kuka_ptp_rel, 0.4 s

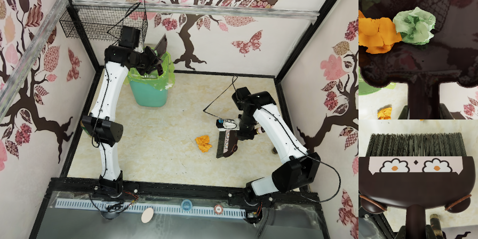R joints 21 84 83 -92 4 -60, 217 -237 198, -4 -8 -100, 99 -17 -2, 21. L joints -11 115 138 -69 25 -56, 465 139 347, 53 -52 -66, 32 -60 73, 29. Camera -177 28 983, 51 1 -86, 5 -100 2

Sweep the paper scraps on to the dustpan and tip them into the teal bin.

R: PTP_REL {A1 0.12, A2 -0.11, A3 -0.09, A4 -0.02, A5 -0.01, A6 0.09}
R: GRIP(0.0)
L: PTP_REL {A1 3.26, A2 0.45, A3 -1.64, A4 4.00, A5 5.22, A6 -15.34}
L: GRIP(0.0)
